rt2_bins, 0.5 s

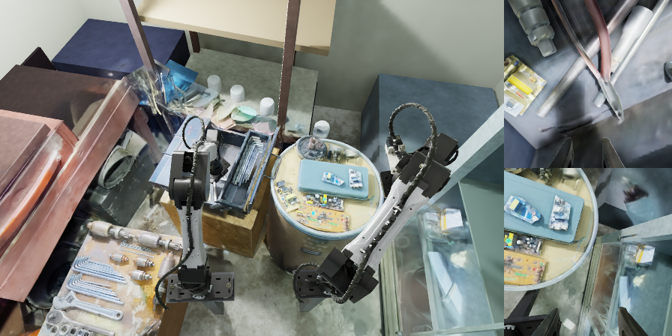R 191 -352 437, 42 -21 -89, 3 -97 24, 47. L 421 160 105, 13 -5 -99, 71 -70 13, 25. Camera -184 31 1135, 53 0 -85, -3 -100 -1

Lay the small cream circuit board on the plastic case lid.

0 128 128 128 128 128 128 124 114 150 112 142 143 42 187
